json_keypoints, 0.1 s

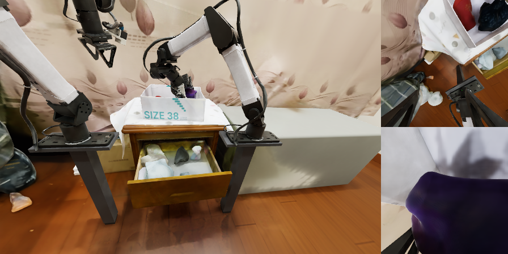R 341 -81 357, 56 -55 -62, 31 84 -45, 66. L 191 263 499, 27 2 -96, -64 -74 -20, 83. Camera -410 9 548, 86 -14 -49, -13 -99 7
{"right": {"points": [273.6, -15.1, 431.6, 327.1, -116.6, 376.1, 354.2, -44.4, 337.3]}, "left": {"points": [159.0, 260.3, 614.1, 158.3, 224.6, 488.5, 224.5, 301.2, 508.8]}}

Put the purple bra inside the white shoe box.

{"right": {"points": [271.4, -17.3, 425.7, 324.3, -118.5, 370.1, 350.0, -49.6, 331.4]}, "left": {"points": [158.8, 260.4, 614.3, 158.2, 224.5, 488.6, 224.6, 301.2, 509.0]}}
